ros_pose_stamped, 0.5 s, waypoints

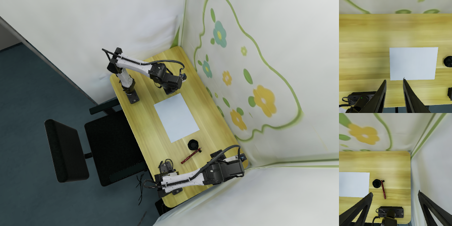R 274 -374 319, 47 2 -88, 0 -100 -2, 92. L 237 134 214, 32 -4 -95, -3 -100 3, 31. Camera 19 -282 1320, 12 25 -96, 90 -44 0
right_pose: {position: {x: 0.2736, y: -0.3744, z: 0.3186}, orientation: {x: -0.970, y: 0.004, z: -0.241, w: 0.010}}
right_gripper: {position: 0.0918}
left_pose: {position: {x: 0.2373, y: 0.1342, z: 0.2140}, orientation: {x: 0.987, y: -0.014, z: 0.161, w: 0.016}}
left_gripper: {position: 0.0313}

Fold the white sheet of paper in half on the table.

left_pose: {position: {x: 0.2197, y: -0.0364, z: 0.1186}, orientation: {x: 0.996, y: -0.009, z: 0.085, w: 0.039}}
left_gripper: {position: 0.0308}
